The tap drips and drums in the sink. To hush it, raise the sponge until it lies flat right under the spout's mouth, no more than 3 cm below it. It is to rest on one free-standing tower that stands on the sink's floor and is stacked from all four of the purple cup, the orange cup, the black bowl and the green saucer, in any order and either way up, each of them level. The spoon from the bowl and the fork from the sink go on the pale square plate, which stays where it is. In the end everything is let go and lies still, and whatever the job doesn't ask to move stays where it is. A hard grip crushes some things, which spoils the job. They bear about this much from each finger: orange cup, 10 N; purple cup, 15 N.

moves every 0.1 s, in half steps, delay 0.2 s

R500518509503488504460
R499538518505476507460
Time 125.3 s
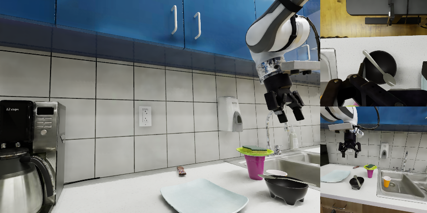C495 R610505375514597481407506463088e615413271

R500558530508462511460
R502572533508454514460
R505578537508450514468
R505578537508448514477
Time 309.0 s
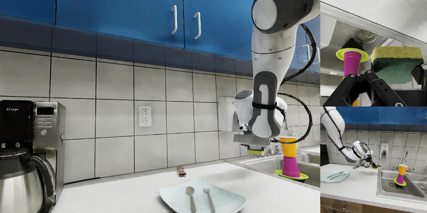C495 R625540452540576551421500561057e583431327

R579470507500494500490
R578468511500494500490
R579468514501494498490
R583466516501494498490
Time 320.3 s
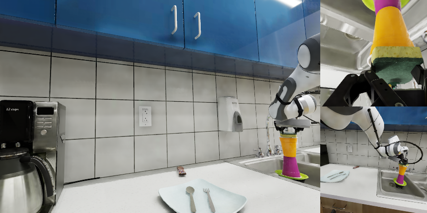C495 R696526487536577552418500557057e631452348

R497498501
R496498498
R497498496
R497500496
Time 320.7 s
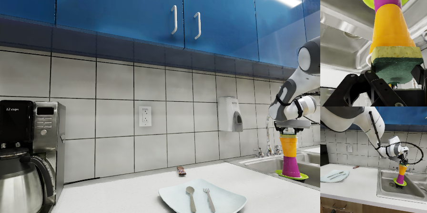C495 R696526488536577553417500556057e631453349

R498500495
R497500496
R497500496
R497500496
R497500496
R497500496
R497500496
R497500496
R500498496
R500498496
R500498496
R500498496500502500531
R500498496500502500531
R500500496500502500531
R500500496500502500524
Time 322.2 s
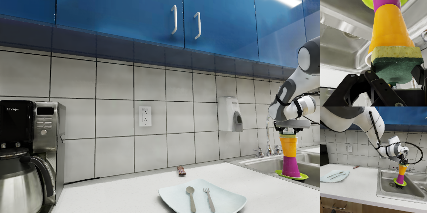C495 R696526489536577553417500556064e631453349

R500500496500502500516
R499500497500502500507
hold
hold
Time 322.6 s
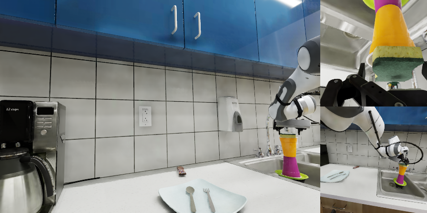C495 R696526488536577552417501556088e631453349

hold
hold
hold
hold
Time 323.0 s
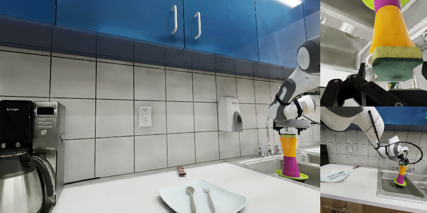C495 R696526488536577552418500557088e630452348

hold
R493492492
R487482482
R480472471
R475466463
R467464452
R463466443
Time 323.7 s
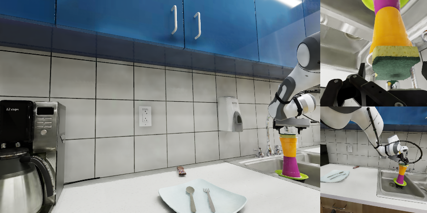C495 R694524486536577552418500557088e629450347

R453468431
R448470421
R445472417
R443472414
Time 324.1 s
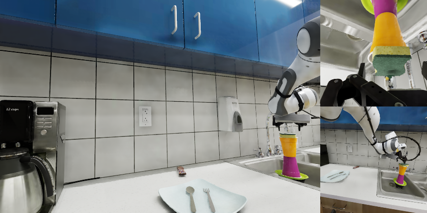C495 R689519479537577551418501557088e625441341

R441470413
R441468413
R441468417
R446470424
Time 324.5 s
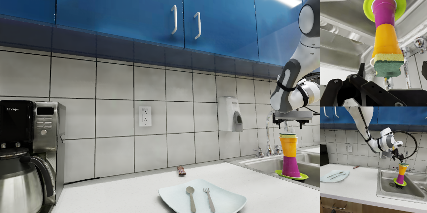C495 R682515468537578551418501558088e620431333

R451474436
R460476448504496500500
R468480462505496498500
R476482473504496497500
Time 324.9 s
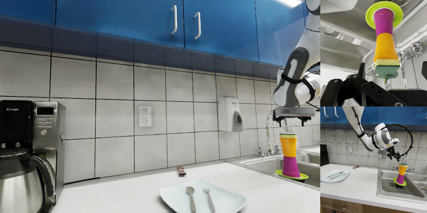C495 R674511456537578550419501558088e617423322

R480482482504496497500
R482482488504496497500
R484482491504496497500
R486484492504496497500
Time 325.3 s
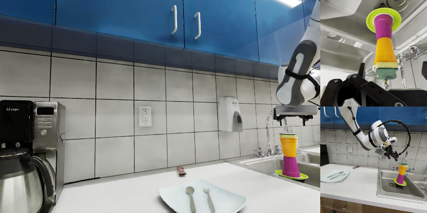C495 R671510451537578551419501558088e616421317

R488484493505496496500
R489484494505496496500
R493484501505496496500
R494484506504496497500
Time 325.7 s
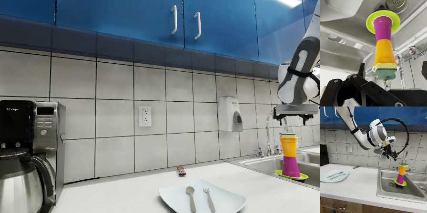C495 R669510448537578551419501558088e616419314

R499486511504496497500
R499486513504496497500
R499488513504496497500
R499488513504496497500
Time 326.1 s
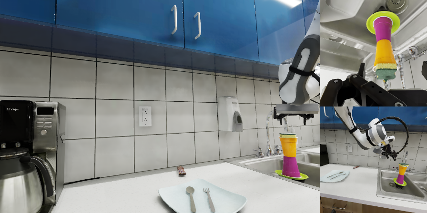C495 R669509447536578551419500558088e615419312

R499490513504496497500
R500492512
R502494508
R503496506
R504498505
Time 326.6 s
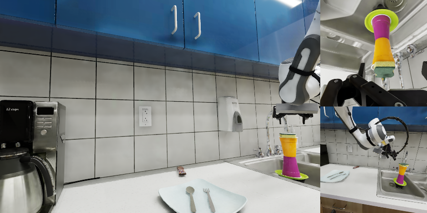C495 R668508448536577553418499557088e615419312

R504498505
R504498505
R503500504
R504502502
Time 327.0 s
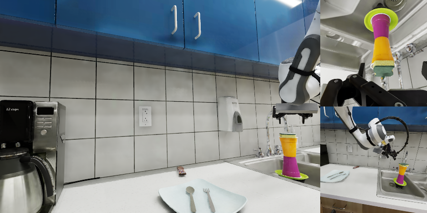C495 R668507449536577553418500557088e616419312

R502504501
R501504503
R501504503
hold
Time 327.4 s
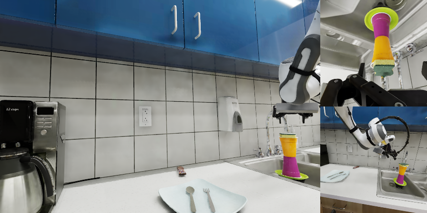C495 R669507449536577553417500557088e616419312

hold
hold
hold
hold
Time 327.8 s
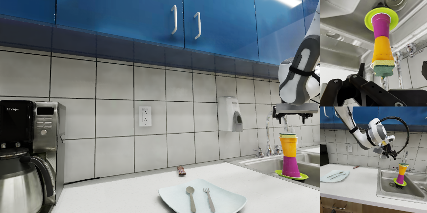C495 R669508449536577553417500556088e616419313

hold
hold
hold
hold
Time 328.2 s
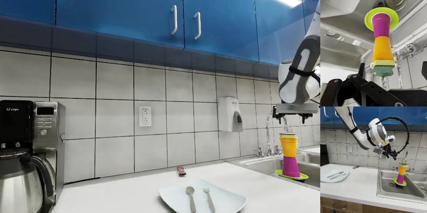C495 R669508449536577553417500556088e616419313

hold
hold
hold
hold
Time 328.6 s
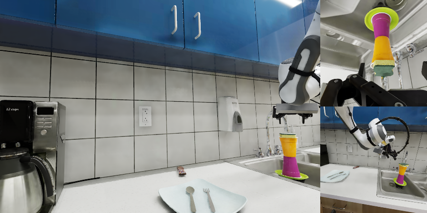C495 R669508449536577553417500556088e616419313

hold
hold
hold
hold
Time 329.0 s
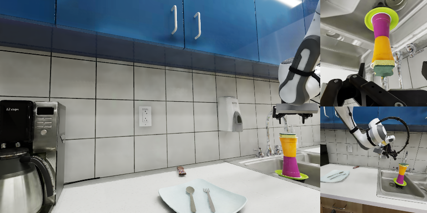C495 R669508449536577553417500556088e616419313

done
